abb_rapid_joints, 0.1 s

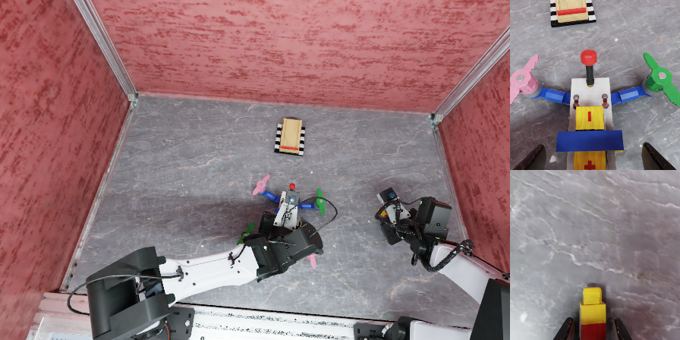R joints -10 86 29 2 -12 -38, 326 -328 18, 59 10 -80, 46 -86 23, 30. L joints -63 98 58 -12 -37 -39, 273 -17 103, 76 -16 -63, -21 -98 0, 74. Camera 25 54 827, 47 3 -88, 8 -100 1
T_ROB_R: MoveAbsJ [-9.8,86.4,29.3,2.2,-11.8,-38.2], vmax, fine, tool0;
T_ROB_R: g_MoveTo 30.0;
T_ROB_L: MoveAbsJ [-63.4,98.0,57.6,-11.7,-36.7,-38.7], vmax, fine, tool0;
T_ROB_L: g_MoveTo 73.9;

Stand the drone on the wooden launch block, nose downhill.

T_ROB_R: MoveAbsJ [-9.7,86.7,29.0,2.8,-11.8,-38.1], vmax, fine, tool0;
T_ROB_R: g_MoveTo 25.3;
T_ROB_L: g_MoveTo 74.3;
